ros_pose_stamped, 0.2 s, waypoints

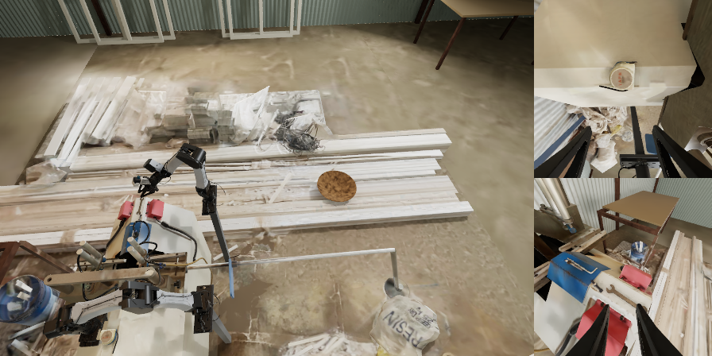R 378 -315 112, 75 44 -50, 53 -85 5, 35. L 396 391 128, -2 3 -100, -2 -100 -3, 81. Camera -273 641 1414, -5 -61 -79, -100 9 0
right_pose: {position: {x: 0.3777, y: -0.3148, z: 0.1124}, orientation: {x: -0.828, y: -0.250, z: -0.489, w: 0.117}}
right_gripper: {position: 0.0353}
left_pose: {position: {x: 0.3961, y: 0.3910, z: 0.1282}, orientation: {x: -1.000, y: 0.010, z: 0.012, w: 0.013}}
left_gripper: {position: 0.0813}

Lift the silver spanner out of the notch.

finished: true
